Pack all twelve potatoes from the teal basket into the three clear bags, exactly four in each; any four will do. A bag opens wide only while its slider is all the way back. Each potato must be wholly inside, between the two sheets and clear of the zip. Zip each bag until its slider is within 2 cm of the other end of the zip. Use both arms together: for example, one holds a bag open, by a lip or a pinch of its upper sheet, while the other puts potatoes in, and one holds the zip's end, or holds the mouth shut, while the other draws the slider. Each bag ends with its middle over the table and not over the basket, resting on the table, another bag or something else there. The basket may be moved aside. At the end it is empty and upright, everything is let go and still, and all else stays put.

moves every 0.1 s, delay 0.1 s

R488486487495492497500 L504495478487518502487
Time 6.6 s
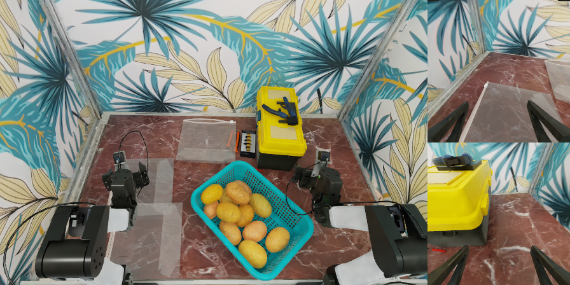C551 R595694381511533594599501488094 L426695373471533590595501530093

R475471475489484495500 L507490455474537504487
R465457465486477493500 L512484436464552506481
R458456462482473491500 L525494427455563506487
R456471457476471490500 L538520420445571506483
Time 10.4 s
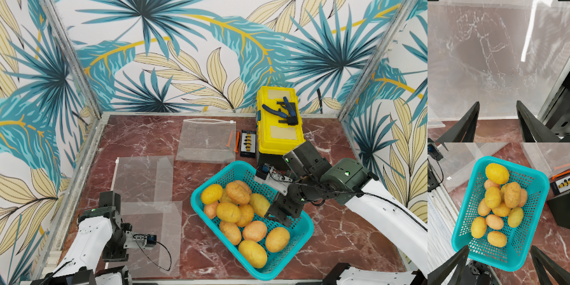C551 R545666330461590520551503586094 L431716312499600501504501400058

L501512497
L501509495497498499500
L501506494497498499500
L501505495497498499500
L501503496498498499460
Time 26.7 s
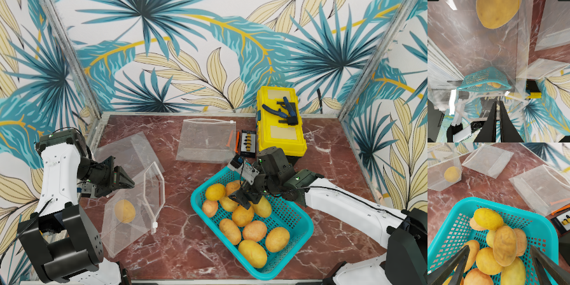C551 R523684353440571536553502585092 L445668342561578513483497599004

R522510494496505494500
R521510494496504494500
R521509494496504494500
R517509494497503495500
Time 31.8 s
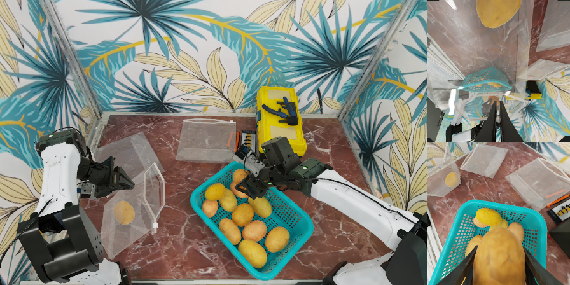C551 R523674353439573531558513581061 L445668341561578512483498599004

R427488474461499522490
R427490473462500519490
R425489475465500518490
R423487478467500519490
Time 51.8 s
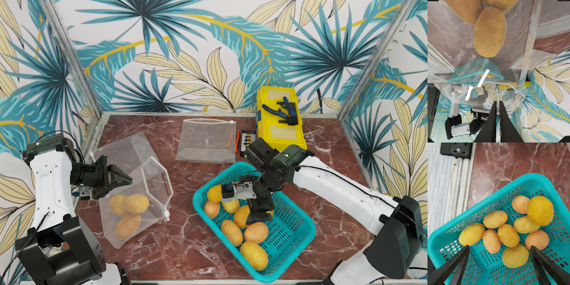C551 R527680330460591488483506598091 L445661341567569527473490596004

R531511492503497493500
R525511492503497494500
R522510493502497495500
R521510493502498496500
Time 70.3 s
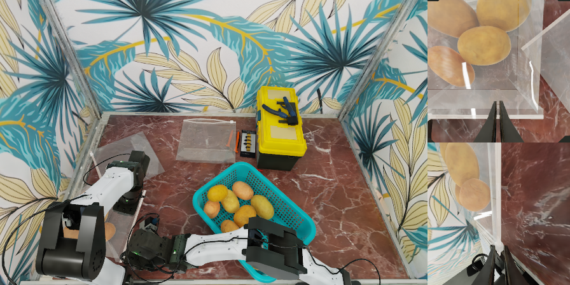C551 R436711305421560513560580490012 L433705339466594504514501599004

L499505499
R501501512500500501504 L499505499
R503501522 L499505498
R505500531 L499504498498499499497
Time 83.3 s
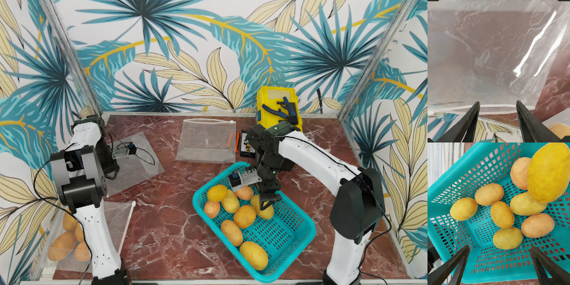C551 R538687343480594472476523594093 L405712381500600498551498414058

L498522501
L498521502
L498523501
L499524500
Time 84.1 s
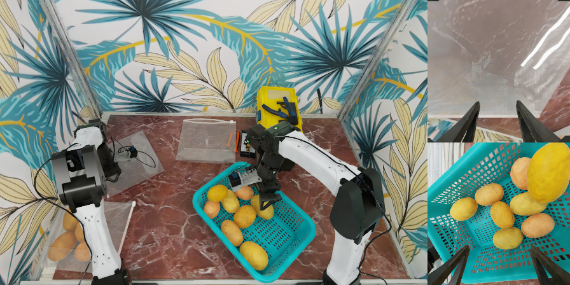C551 R537687343480594472476523594093 L405716381499600500551500414058

L500522496
L500521496498499499460
L500520496498499499460
L500520497498499499460
L500520496497499499481
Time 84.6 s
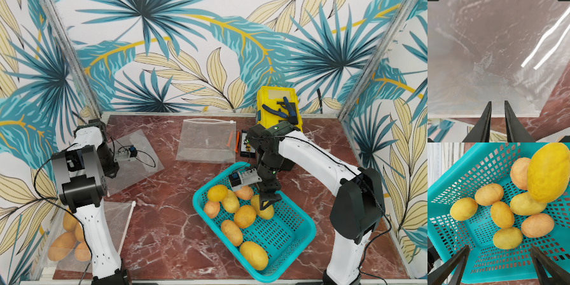C551 R537687343480594472476523594093 L404716382499600501552502414013

L501520493496499499494
L501520493496500499500
L501520493496500499500
L501520493496500499500
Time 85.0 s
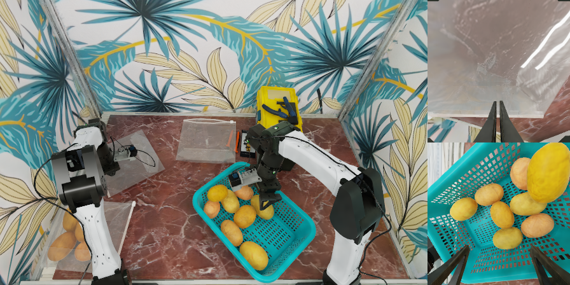C551 R537687343480594472476523594093 L404716383499600502552502414004

L501518493496500499497
L501518493496500499497
L501518493496500499497
L501518493496500499497
L501518493496500499497
L501518493496500499497
L500500500500500500497
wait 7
R498515496505500502500 L504479499499500500497
R497529493510500503500 L507458499498500499497
R497539490514500504493 L513442498498497499497
R492537494519499506493 L517434497498495499497
R488532502520500507494 L529437490498481499497
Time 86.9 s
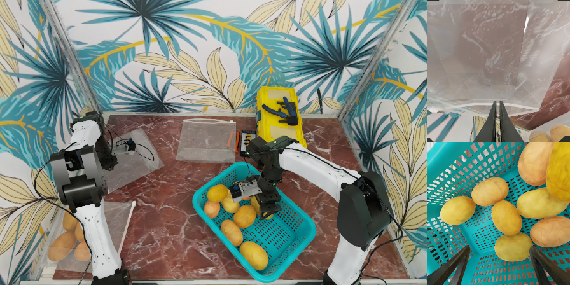C551 R539697338480595475476520595089 L404707384499600501553502415004

R486531507518500506500 L537437487499468499497
R486530509513501505500 L541439486501457500497
R486530508509501503500 L542438488503451501497
R488529506507501503500 L538442489504447502497
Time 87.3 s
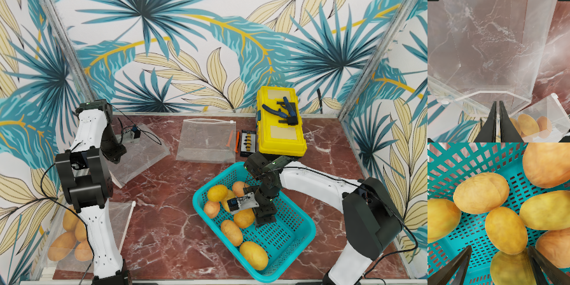C551 R536708337476596486475507596085 L415694382500600498574499432004

R489532503505500501500 L535447490504445503497
R493525501 L534453489502445498497
R496515501 L535457489502445494497
R498506501 L537461488501446489497
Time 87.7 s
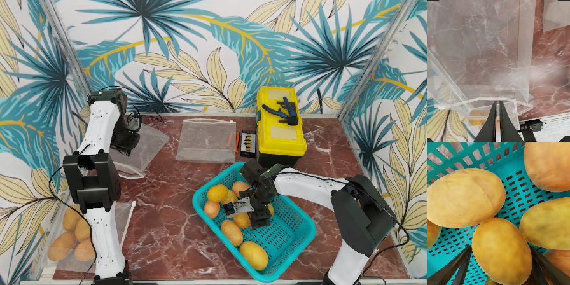C551 R534715337475596489475504597085 L428683380500600499597500475004

R500505499 L541464488501446485497
R501505497500500499464 L542465489500447482497
R502505496500500499464 L542465491500448481497
R504489498501500499477 L540467492497449481497
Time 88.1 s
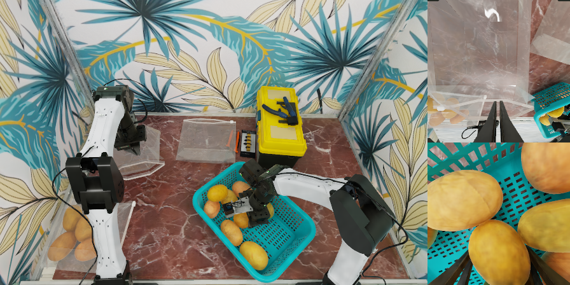C551 R533715338474596490475503597073 L440677377513599500596488526004

R506474499500500499477 L538472492493450481497
R508458500500500499477 L533476493490453481497
R509442501 L530478493487456481497
R511429502 L526480492486460481497
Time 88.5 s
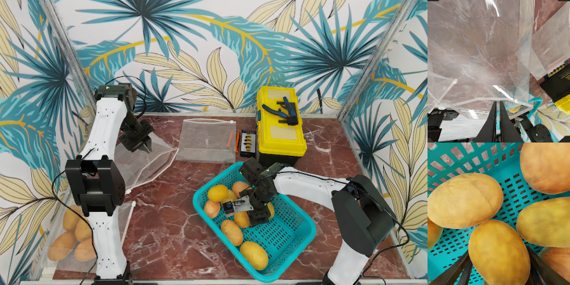C551 R533712338475596490475504597073 L451673376529596502570478568004

R512425501 L524482492485462480497
R515426499 L521484492482464480497
R517428497 L518485493481465479497
R515449494 L514484496481465479497
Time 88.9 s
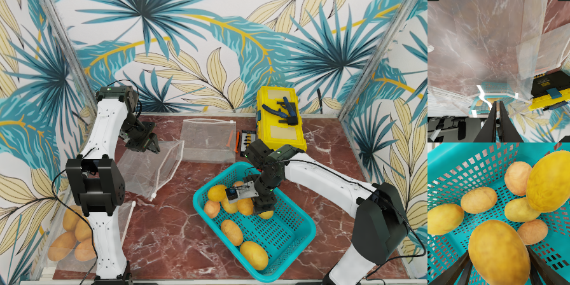C551 R534691341474596493476501597073 L458672375546589499537482591004

R512468492 L512488495480465479497
R510485490 L509487497487475485497
R507488493 L508484497494484490497
R504488497 L505480496499491495497
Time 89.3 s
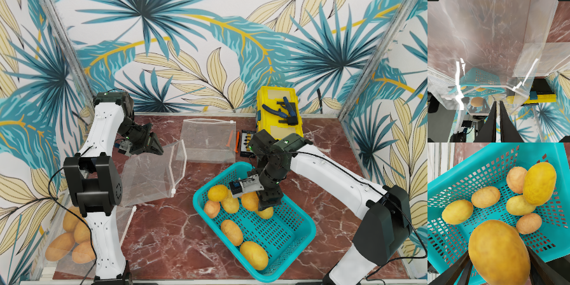C551 R537684340476597490476504597073 L461673376560580498507497600004

R503487499502499502490 L503481496501495497497
R502487500502499503490 L501482496502497498497
R500489501502499503490 L501483495502498498497
R499493501 L500484495
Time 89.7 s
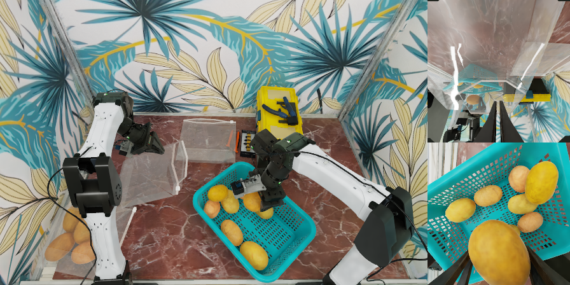C551 R538682339476597490475504597073 L462671376562579500502499600004

R498498500 L500489496
L500495497
hold
R498501500
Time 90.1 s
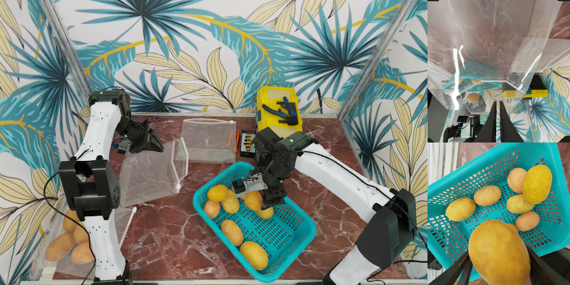C551 R538681339476597491474502597073 L462667375563578502501497600004

hold
hold
hold
hold
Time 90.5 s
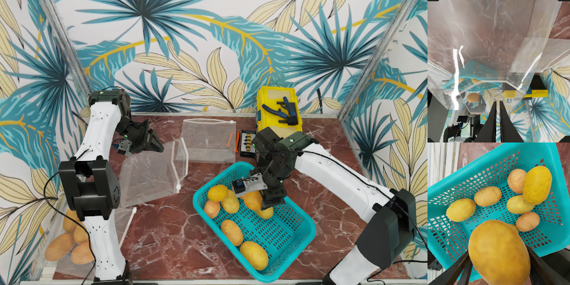C551 R538681339475596491474503597073 L462667375563578502501497600004

L500502501
L500502501
L499503501
L499503501
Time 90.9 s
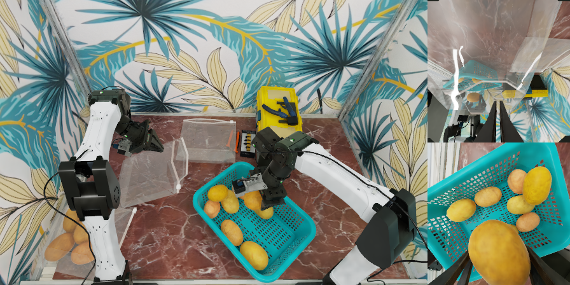C551 R538680339475596491474503597073 L462667374563578502501497600004

L499503502
L500503502
R479491514502500514490 L499503502
R458482527504499528490 L499503502
R440475538506498538490 L499503502
R430472543507497543490 L500503502
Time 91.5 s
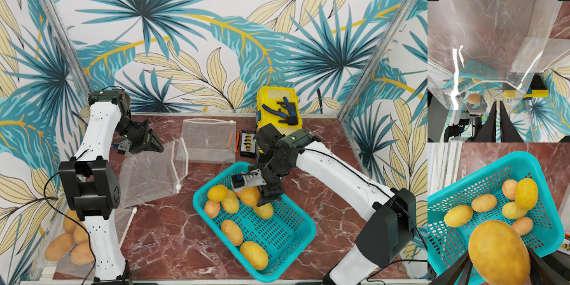C551 R533678343462592492475498597073 L462667374563578501501498600004

R424472544507496542490 L500502501
R421472546507496540490
R420470548507497539490
R421468548507498539490
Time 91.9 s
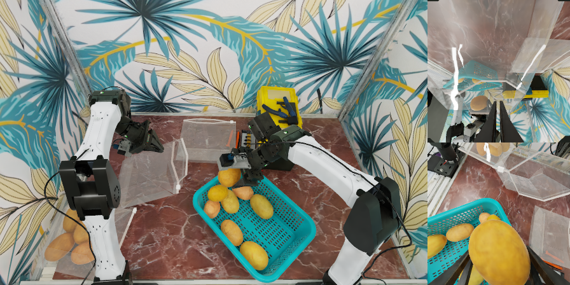C551 R513673356432573496477484596073 L462668375563578501501498600004

R424473542506498537490
R425476536506497534490
R430491523506497525490
R436502513505497518490
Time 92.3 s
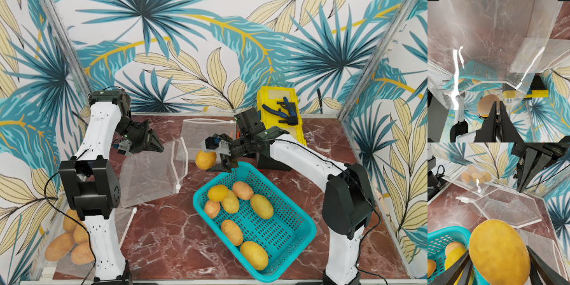C551 R494672370414551498483475595073 L462668375563578502501497600004

R445509505505498512490
R451511502505499509490
R455511502505500508490
R457512503505502506490
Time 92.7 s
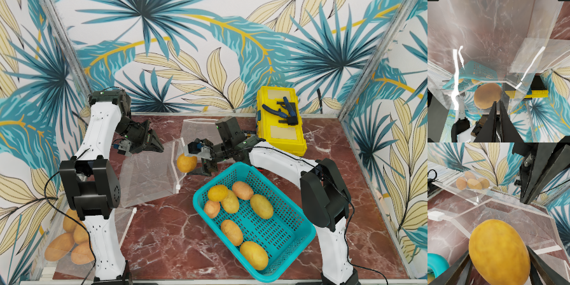C551 R479680370410544495482474595073 L462668375563578502501497600004

R457514503505503505490
R457519502505503504490 L503496499
R456529499503503502490 L507494498499500496497
R455539495502503500490 L510492497499501495497
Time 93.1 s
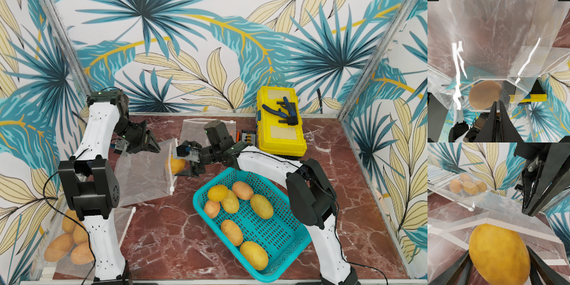C551 R469682371408539496483470594073 L459670376559581503500497600004

R468535495500503499490 L509494497499501496497
R481527495499503498490 L504495501
R489517495 L501496503
R491513497 L501495504
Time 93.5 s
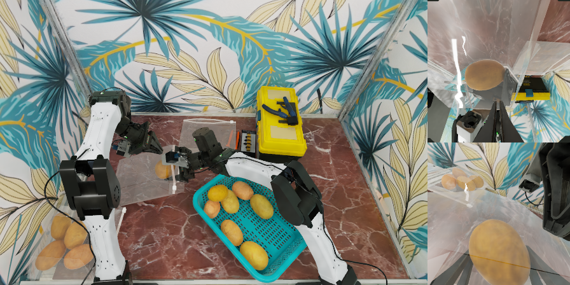C551 R461688370408538497484469594073 L461669374561579500502499600004

R492514497500502498514 L501496504
R492514496500502498514 L501497503
R493515495499502498513 L502498503
R494516495498502497510 L502499503
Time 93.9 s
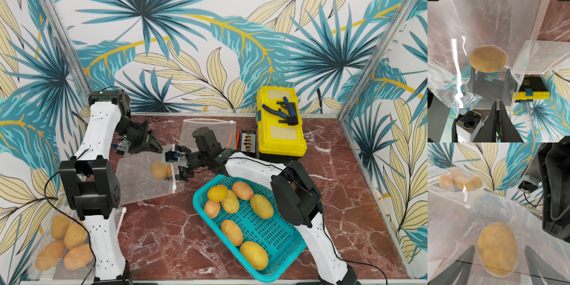C551 R461688371407537498485467593076 L461668374561579500502498600004

R496515494498501497510 L502498502
R497513494498501497510 L503497502
R515498496498500497510 L504496502
R531483497498500497510 L504496502
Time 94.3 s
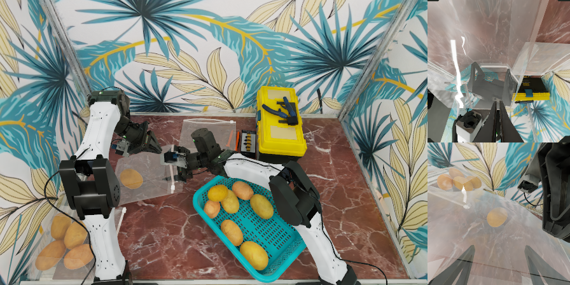C551 R460688371407536498486467593076 L460669374561579500502498600004

R546470498498500497510 L504496502
R557458501499500497510 L501497503
R561452500500499499510 L493500504502498502497
R563446497501498501510 L483504504502497506497
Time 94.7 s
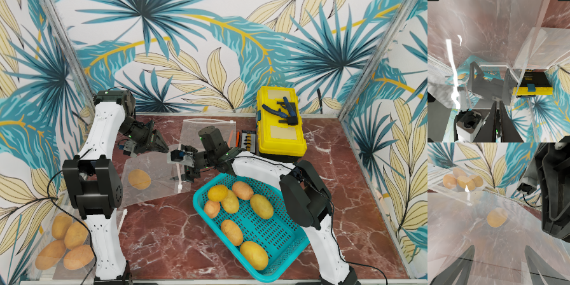C551 R468685370409541499486470594076 L467666374568573498504499600004

R568455485486508497512 L475510504502497511497
R571467475472518492510 L469513504502497514497
R564487455459525488505 L480511499502501512497
R558505445452530484500 L489510495501504511497
